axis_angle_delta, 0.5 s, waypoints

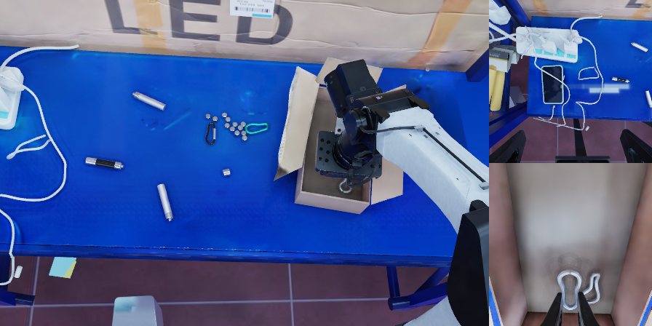R 312 -234 54, 10 -1 -100, -13 -99 0, 16. L 274 353 296, 44 0 -90, 0 -100 0, 95. Camera 0 -1 853, 37 -9 -92, -3 -100 8

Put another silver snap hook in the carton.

right position: 0.4 -0.5 -1.9; rotation: -0.09 -0.44 -0.89 2.7; gripper: 0.0
left position: 0.0 0.0 0.0
